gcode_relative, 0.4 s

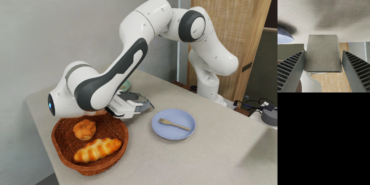R 401 -76 71, -89 -2 -46, 1 -100 3, 72. Camera 745 412 514, -47 -69 -56, -78 62 -11

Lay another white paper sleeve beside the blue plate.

G91 G1 X-0.1 Y-0.4 Z-11.2 A0.0 B0.0 C0.0 S67.5
